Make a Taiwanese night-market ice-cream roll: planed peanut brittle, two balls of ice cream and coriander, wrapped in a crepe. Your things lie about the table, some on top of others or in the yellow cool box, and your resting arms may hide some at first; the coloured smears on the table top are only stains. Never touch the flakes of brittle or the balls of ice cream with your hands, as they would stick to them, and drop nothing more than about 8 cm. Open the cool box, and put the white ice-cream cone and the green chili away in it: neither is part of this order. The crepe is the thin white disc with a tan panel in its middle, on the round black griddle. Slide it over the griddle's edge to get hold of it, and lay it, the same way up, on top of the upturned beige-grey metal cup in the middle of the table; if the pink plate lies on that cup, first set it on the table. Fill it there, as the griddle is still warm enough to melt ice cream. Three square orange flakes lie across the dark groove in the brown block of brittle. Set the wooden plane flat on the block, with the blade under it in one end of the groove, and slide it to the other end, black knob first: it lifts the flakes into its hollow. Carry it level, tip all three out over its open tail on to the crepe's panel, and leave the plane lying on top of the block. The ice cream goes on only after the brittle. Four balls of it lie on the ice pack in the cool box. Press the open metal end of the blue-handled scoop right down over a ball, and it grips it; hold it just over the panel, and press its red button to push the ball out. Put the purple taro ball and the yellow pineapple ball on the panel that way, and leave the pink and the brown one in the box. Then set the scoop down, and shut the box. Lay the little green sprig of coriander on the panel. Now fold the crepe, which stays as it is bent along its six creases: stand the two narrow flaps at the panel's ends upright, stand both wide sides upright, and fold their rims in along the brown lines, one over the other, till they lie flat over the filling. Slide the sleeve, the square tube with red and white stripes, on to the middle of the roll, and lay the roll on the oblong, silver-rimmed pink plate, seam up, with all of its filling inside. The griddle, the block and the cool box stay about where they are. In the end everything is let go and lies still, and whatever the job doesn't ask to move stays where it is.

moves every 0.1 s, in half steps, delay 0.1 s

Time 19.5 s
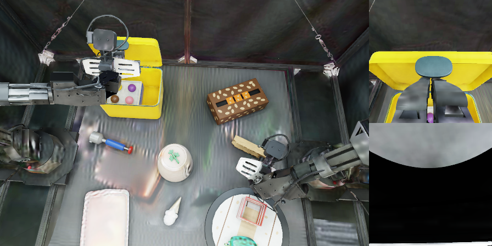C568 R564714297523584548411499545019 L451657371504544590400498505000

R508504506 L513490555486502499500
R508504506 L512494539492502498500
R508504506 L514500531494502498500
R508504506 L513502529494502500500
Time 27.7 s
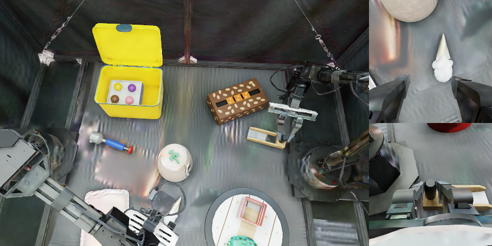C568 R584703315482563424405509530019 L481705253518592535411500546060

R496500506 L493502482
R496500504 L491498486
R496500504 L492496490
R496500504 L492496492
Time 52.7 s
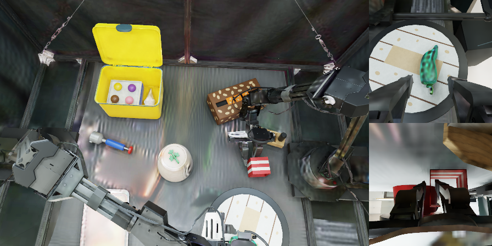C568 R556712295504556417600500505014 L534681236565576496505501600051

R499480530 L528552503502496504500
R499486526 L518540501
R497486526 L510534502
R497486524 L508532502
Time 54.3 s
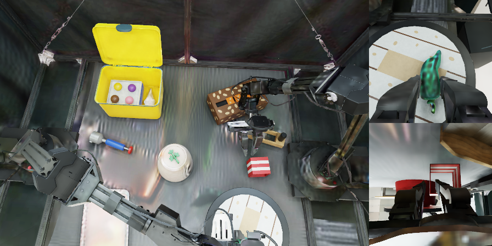C568 R555707302505555417600500506015 L540687236566576497503501600026

R500496510 L502526502502502504491
R498496510 L500528500
R498496510 L500526502
R498498508 L500528502
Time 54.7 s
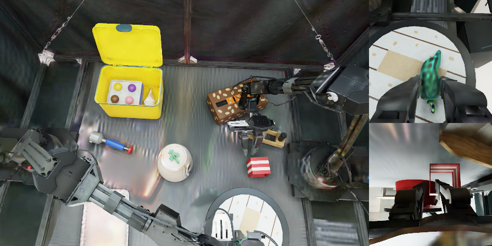C568 R555707303505555417600500506015 L540687236565576497504501600026

R498498504 L500528502
L500528502
L500528502
L500526502
L500526502
L500524502
L498526502
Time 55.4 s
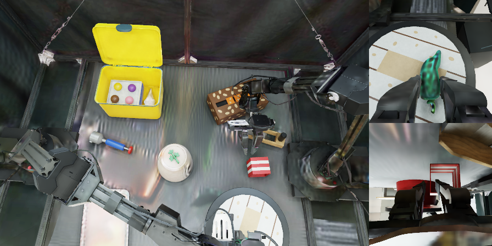C568 R555707303504556417600500505015 L540687236566575497504501600026

L498524502
L498524502
L498526502
L498524502
L496526502
L496524502
L496524502500498504519
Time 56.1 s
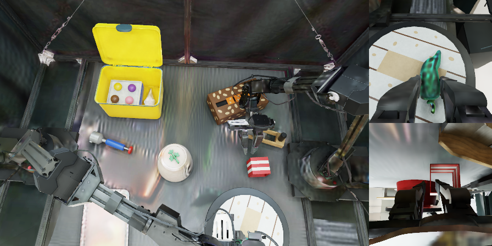C568 R555707303504556417600500505015 L540687236566575497504501600026

L496524502500498504519
L496524502502498504513
L498510500
L498506500
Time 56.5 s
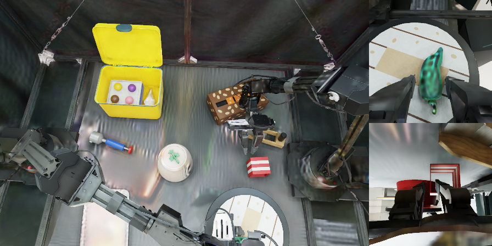C568 R555707303504556417600500505015 L540690237565576497504500600043

L498504500
hold
L498504498
L498504498
L498504498
L498504498
L498504498
L498504498
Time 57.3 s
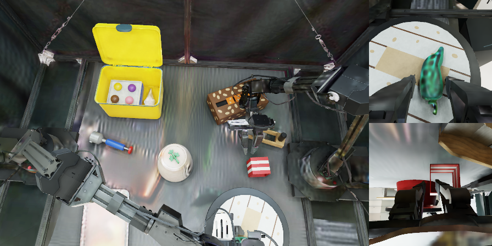C568 R555707303504556417600500505015 L540690237565576498504500600043

hold
hold
L498504500500500500473
L498502498500500500473
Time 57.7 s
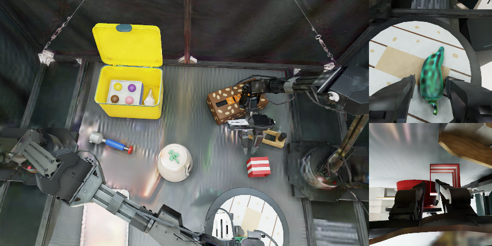C568 R555707303504556417600500505015 L540690237565576498503500600038

L500498498500502500484
L500496498500502500486
L500496498498500500486
L500496498498500500487
hold
L498496496
L498496496
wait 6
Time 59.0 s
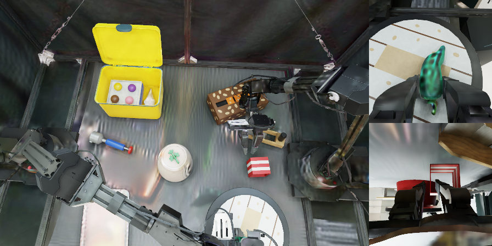C568 R555707303504556417600500505015 L540691237564576498503500600031

hold
L500496498
hold
R502478500514506493500 L483466525500492502490
R502458502527514485500 L468434550500482504490
R500452498529514487500 L461430570500474504490
R502458492526512491500 L462436578500472502490
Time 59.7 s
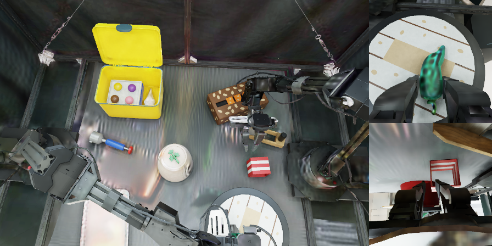C568 R555702305502564423600495498015 L536688240562579501498500600031

R502462492522510491500 L462456584500472502490
R502474494516506493500 L475468565500480502490
R502476494514508495500 L475474563500480502490
R502472494516512495500 L467480570500476502490
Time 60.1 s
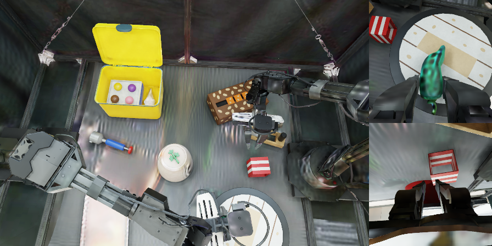C568 R555695305500573432599490490015 L529683252558581510483500599030

R502466494520514495500 L462478580500474502490
R500476494516510495500 L473478565500480500490
R500478492514510497505 L473480565500480502490
R500474494514514497505 L467482570500476502490
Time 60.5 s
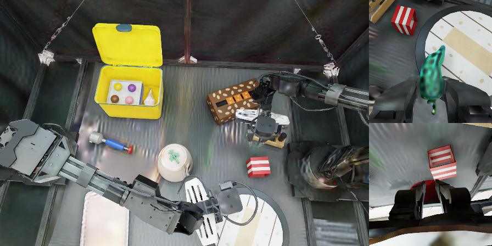C568 R555690305496580440597489480016 L523681262554583516470501596030

R498468494518516497500 L460482578500472504490
R500478494512510497500 L473482563500480502490
R498478494512512499500 L473488565500480502490
R498474496514516499500 L467488570500478502490
